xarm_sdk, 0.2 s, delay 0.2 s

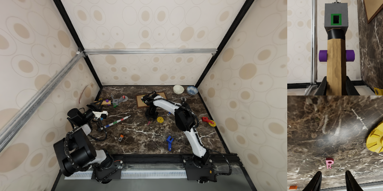R 292 0 40, -27 8 -96, -39 -92 3, 38. L 350 375 223, 86 -51 -4, -3 2 -100, 28. Camera -55 64 799, 63 -1 -77, -1 -100 0
right.set_servo_cartesian([292.4, 0.1, 39.8, 178.1, 16.2, -23.6])
right.set_gripper_position(338)
left.set_servo_cartesian([349.6, 374.6, 223.1, -92.1, 0.0, -120.8])
left.set_gripper_position(248)

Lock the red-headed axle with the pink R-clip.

right.set_servo_cartesian([286.1, 8.5, 23.1, 179.1, 15.3, -25.0])
right.set_gripper_position(337)
left.set_servo_cartesian([349.6, 374.8, 223.0, -92.1, 0.0, -120.8])
left.set_gripper_position(0)
